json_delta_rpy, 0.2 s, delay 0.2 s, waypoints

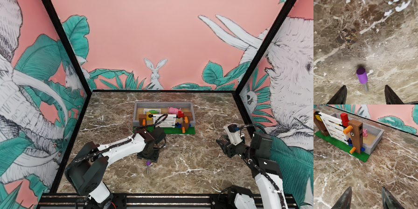R 249 -262 188, 74 43 -52, 51 -86 1, 47. L 200 96 58, 4 -5 -100, -24 -97 4, 57. Camera -106 61 884, 64 0 -77, 1 -100 1

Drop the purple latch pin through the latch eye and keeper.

{"right": {"position": {"x": -3.0, "y": 3.6, "z": 1.9}, "rotation": {"roll": 1.6, "pitch": 0.1, "yaw": 0.2}}, "left": {"position": {"x": -4.0, "y": 8.0, "z": -14.0}, "rotation": {"roll": 2.6, "pitch": 0.9, "yaw": 9.2}, "grip": 0.64}}
